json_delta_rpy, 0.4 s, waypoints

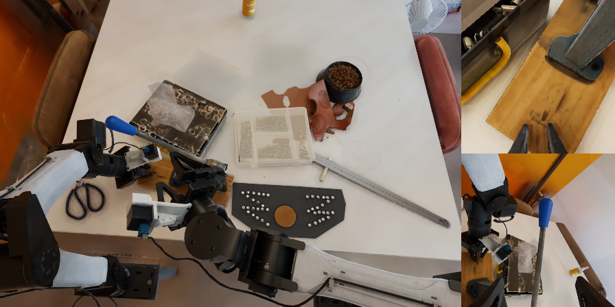R 206 142 309, 73 65 -20, 56 -41 72, 74. L 295 274 32, 21 -49 -85, -94 -35 -3, 21. Camera 58 25 779, 38 1 -93, 5 -100 1

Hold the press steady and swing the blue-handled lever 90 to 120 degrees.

{"right": {"position": {"x": 22.8, "y": 41.3, "z": 15.0}, "rotation": {"roll": 2.2, "pitch": -5.1, "yaw": -7.5}}, "left": {"position": {"x": -3.9, "y": -5.8, "z": -2.0}, "rotation": {"roll": -2.1, "pitch": 0.9, "yaw": 0.0}, "grip": 0.21}}
